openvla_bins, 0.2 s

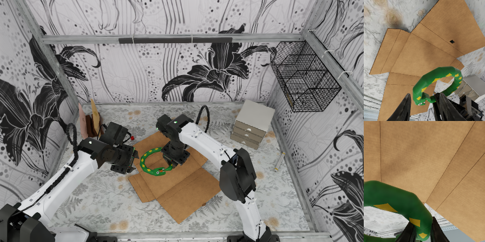R -39 184 856, -16 72 68, 82 48 -31, 19. L -188 166 813, 33 36 88, 27 -92 27, 39. Camera 910, 0 -63 -78

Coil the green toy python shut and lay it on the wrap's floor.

138 127 146 129 113 109 0 96 126 132 117 108 125 111
